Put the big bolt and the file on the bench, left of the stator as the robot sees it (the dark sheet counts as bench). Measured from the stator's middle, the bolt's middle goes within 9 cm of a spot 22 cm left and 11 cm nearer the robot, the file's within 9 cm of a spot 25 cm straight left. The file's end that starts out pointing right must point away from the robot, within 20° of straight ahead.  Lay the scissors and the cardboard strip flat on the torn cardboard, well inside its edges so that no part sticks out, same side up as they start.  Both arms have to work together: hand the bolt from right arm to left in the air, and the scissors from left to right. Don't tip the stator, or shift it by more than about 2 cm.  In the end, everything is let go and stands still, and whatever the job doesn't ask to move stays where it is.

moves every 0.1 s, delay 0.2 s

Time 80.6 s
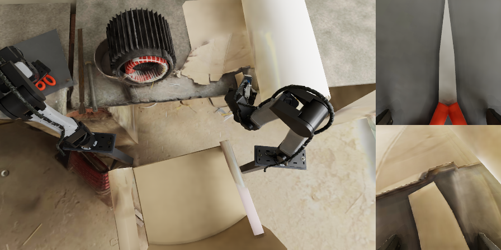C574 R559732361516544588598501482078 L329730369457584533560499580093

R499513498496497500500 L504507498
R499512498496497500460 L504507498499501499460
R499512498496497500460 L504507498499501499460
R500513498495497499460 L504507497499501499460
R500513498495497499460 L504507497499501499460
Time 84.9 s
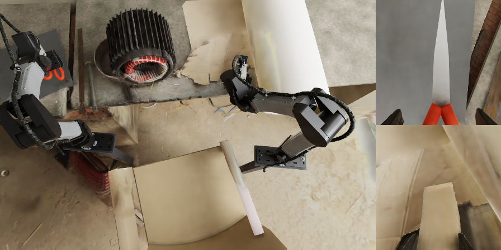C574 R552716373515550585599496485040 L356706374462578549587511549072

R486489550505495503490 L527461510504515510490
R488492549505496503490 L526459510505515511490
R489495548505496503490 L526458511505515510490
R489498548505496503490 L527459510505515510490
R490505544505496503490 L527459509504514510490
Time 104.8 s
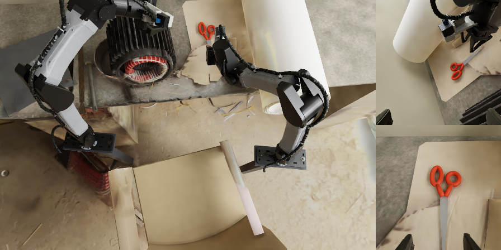C574 R526707396480549585598506519051 L484649386576555533472575440093

R519505492498503492500 L501503501
R519508494498503492500 L501503501
R519508494498503492500 L501503501
R519507494498503492500 L501503501
R519507494498503492500 L501503501
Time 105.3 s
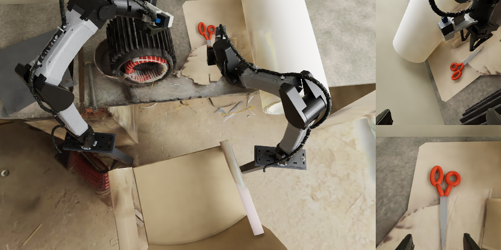C574 R526706395481549585598506519051 L484649386576555533472575440093

R519507494498503492500 L501503501
R518507494498503492500 L501503501
R518506494498503492500 L501503501
R516505496499503493500 L501503501
R514504497499502494500 L500502501
R513504497499502494500 L500502501
R512504497499502495500
R512504497499501495500
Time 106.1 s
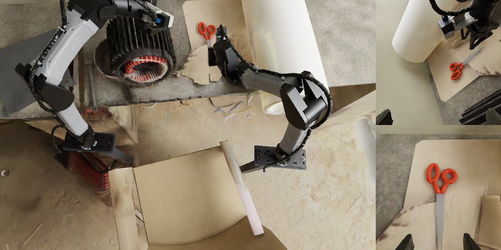C574 R527707394483550585598504517051 L484649386576556533472575440093

R512504497499501495500
R512504497499501495500
R512504497499501495500
R512504497499501495500
R512504497499501495500
R511503498500501495500
R508502499500501496500
R505501500500501497500
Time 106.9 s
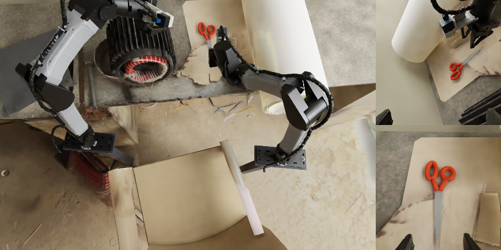C574 R528707393484551584598503517051 L484649386576556533472574439093

R503501500
R503500501
R503500501
R503500501
R502499501
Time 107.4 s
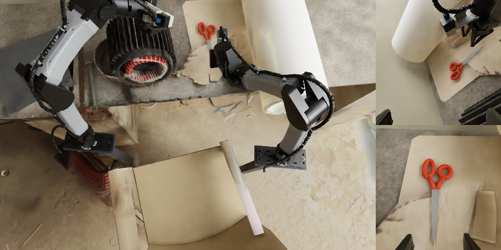C574 R529708393485552584599501517051 L484649386576556533472574439093

R502499501
R502499501
R502499501
R502499502
R502499501
R502499501
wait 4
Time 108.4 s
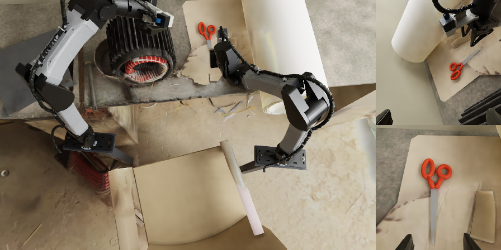C574 R530708393486552584599500517051 L484649386576556533472574439093

done
